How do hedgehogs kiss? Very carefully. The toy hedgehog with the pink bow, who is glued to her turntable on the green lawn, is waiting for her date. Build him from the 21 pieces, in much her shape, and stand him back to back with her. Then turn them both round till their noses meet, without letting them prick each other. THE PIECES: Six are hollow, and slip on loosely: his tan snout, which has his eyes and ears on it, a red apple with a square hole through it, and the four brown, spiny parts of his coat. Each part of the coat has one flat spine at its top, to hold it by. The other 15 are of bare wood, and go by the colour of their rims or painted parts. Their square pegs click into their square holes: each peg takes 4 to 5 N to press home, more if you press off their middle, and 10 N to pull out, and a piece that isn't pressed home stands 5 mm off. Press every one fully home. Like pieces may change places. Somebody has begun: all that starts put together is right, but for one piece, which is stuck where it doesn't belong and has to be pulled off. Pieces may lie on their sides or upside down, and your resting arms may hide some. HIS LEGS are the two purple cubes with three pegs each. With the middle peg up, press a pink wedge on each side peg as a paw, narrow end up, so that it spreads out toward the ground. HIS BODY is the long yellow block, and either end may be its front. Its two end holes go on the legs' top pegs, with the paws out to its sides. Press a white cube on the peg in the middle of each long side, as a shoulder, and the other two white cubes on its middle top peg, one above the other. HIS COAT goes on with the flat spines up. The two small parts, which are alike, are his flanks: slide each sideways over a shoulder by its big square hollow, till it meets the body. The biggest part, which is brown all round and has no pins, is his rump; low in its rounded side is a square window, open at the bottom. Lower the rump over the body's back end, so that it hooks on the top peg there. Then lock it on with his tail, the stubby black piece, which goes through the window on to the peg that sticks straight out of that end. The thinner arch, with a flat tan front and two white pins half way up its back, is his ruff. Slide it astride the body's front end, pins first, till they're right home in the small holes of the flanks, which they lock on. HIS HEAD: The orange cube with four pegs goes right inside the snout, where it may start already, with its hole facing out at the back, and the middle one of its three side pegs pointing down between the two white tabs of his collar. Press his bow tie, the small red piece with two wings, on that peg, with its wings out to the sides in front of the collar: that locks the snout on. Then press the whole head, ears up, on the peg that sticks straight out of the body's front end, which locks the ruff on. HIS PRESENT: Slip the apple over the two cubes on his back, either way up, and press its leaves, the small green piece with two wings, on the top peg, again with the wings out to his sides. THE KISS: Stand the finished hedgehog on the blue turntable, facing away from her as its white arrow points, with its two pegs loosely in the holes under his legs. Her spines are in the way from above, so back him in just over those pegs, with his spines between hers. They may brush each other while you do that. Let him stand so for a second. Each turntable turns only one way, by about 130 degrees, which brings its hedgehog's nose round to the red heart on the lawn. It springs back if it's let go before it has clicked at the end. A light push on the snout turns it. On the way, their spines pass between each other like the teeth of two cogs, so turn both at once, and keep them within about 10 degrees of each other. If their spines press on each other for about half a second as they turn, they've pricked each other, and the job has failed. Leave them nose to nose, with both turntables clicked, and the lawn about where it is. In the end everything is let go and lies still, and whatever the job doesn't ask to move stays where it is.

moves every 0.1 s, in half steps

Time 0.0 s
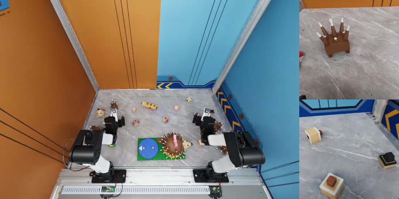C549 R598698380527535590596494473096 L433703381489542590599507509096

R500464500 L500466500
R500426502 L500432502
R500394500496498501500 L500396502498500498500
R498384502488496504500 L499376506494500499500
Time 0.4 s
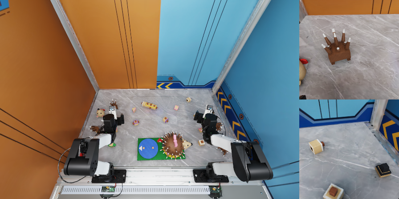C549 R598684381527532591596496473096 L433692381489541591599507509096

R488420473468492504500 L505404479477502497500
R483462446450488507500 L509442448459502495500
R475486421439486508500 L514470421447504495500
R469492407433484509500 L516474407443504494500
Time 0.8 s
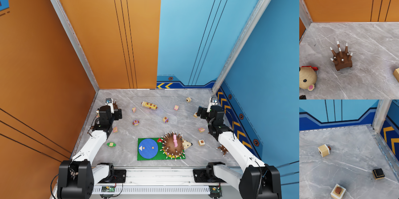C549 R596669376522544587597494478096 L433675377489550586599507508096

R466486398431484511500 L518470397440504492500
R465482390431484511500 L523462390438504490500
R462478382431484511500 L524456382436504490500
R461474378429484512500 L523450374434504489500
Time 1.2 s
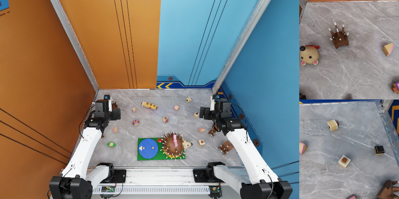C549 R591660365513566574599494488096 L436664365493569572600505504096

R463472376429484512500 L520450366432504489500
R463474374429484512500 L520452362430504489500
R465478374431484511500 L520464368432504491500
R467476375433486511500 L519470374436504492500
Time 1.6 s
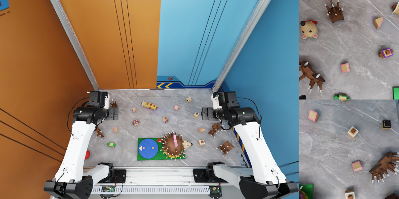C549 R586651352505584555600496497096 L439651351498585553600502501096

R479492404449490509500 L513490403453502494500
R486506429465494507500 L509504430467500496500
R493516450476498503500 L504514455477498497500
R496510468484498502500 L504506473488498498500
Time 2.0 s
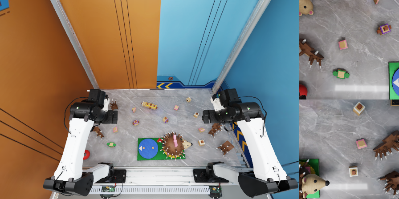C549 R584650343501591541600498500096 L440651342499592539600501500096

R495504478490500503500 L504502485494498497500
R496502484494500503500 L505498489
R496500488 L503498492
R496500488 L503496492
R496500488 L503496492
R496500488 L503496492
R496500488 L503496492
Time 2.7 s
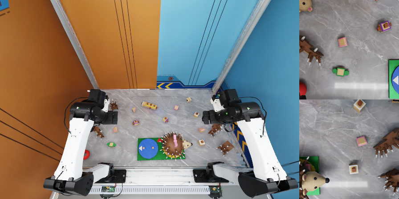C549 R584651343501592540600499500096 L440651341499592538600500500096

R496500488 L503496494
R497498490 L503496494
R497498492 L503496495
R497496496 L503496495
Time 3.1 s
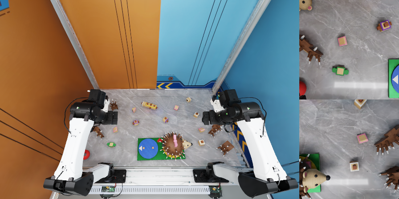C549 R584651341501593538600499500096 L440651341500593538600500501096

R498496498 L501496496
R498496498 L503496495
R498496500 L503496495
R500494500 L501496496
R500496500 L501496496
R500496500 L501496496
R500494500 L501496496
R500494500 L501496496
R500496500 L501496496
R500494500 L502494498
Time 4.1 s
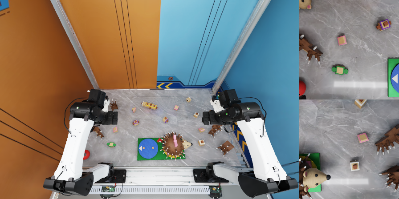C549 R584651341500593538600500500096 L440651341500593537600500501096

R500494500 L502494500
R500494500 L502496500
R500494500
R500494500
